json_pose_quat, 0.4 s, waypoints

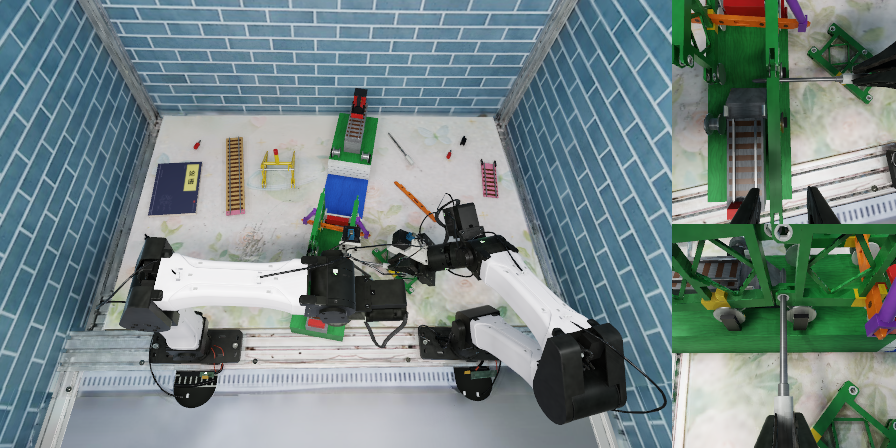R 162 -145 111, 12 77 -62, 98 -18 -3, 11. L 77 -24 209, 49 -12 -86, -20 -98 2, 30. Camera -171 13 890, 49 -3 -87, -1 -100 2
{"right": {"position": [0.162, -0.145, 0.111], "rotation": [0.287, -0.696, -0.573, -0.324], "gripper": 0.011}, "left": {"position": [0.077, -0.024, 0.209], "rotation": [0.036, 0.961, -0.095, 0.258], "gripper": 0.030}}

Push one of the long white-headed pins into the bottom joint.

{"right": {"position": [0.171, -0.128, 0.111], "rotation": [0.275, -0.700, -0.572, -0.328], "gripper": 0.000}, "left": {"position": [0.077, -0.018, 0.210], "rotation": [0.018, 0.961, -0.092, 0.262]}}
